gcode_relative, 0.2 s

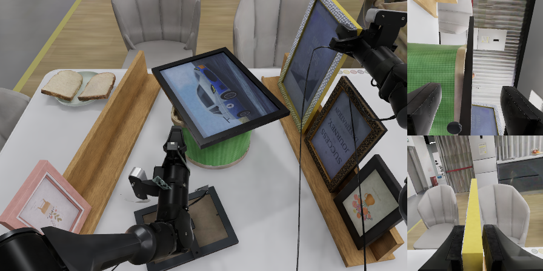R 670 -335 329, 99 14 -3, 13 -98 -16, 14. L 438 67 192, 100 0 0, 0 0 100, 59. Camera 3 6 706, 67 1 -75, 0 -100 -1

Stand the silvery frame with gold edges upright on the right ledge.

T1 G91 G1 X0.0 Y-0.8 Z0.5 A0.2 B0.0 C-0.4 S0.5
T2 G91 G1 X0.0 Y0.0 Z0.0 A0.0 B0.0 C0.0 S60.4
